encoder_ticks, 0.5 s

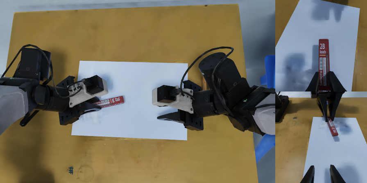R joints 39 95 42 8 -38 -35, 225 17 85, 2 83 -56, 100 -1 2, 29. L joints -5 87 40 -28 41 68, 254 183 53, 12 -66 -74, -98 -20 2, 19. Camera -6 15 871, 34 7 -94, 1 -100 -7
2494,3128,2525,2134,1612,1649,29,1991,3041,2500,1726,2511,2817,19

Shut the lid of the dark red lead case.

2549,2973,2495,1945,1686,1668,30,2165,2894,2371,1790,2480,2690,12
